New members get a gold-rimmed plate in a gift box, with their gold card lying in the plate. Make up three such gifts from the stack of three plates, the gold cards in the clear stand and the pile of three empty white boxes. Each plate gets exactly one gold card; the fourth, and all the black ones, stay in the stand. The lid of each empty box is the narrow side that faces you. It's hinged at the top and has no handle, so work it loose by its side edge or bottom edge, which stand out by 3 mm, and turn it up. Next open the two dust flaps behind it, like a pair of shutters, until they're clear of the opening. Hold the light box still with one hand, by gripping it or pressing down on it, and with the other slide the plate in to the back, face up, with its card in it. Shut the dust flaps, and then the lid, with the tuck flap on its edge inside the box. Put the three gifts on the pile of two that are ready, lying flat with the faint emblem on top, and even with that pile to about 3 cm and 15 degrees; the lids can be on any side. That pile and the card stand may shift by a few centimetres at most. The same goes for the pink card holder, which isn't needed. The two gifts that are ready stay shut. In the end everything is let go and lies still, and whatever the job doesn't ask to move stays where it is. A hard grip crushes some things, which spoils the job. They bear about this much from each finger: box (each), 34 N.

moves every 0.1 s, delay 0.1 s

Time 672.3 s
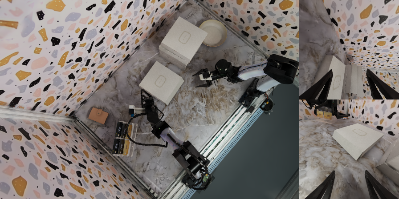C581 R571779326411541480475495597069 L490759304461519590500402521078

L503499501
L503499501
L502500501
hold
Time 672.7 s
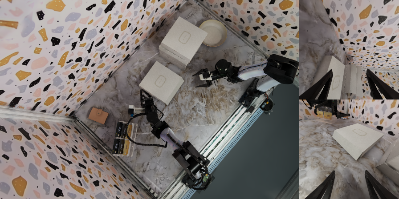C581 R571779326411541480475495597069 L491759304462519591500402520078

hold
hold
hold
hold
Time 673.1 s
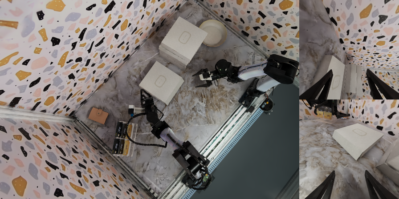C581 R571779326411541480475495597069 L491759305463519591500402520078

hold
hold
R492503503500497500500 L509500506497507503460
R484507507500494500500 L518501511495514506460
R478510509500491499500 L526503516492520509460
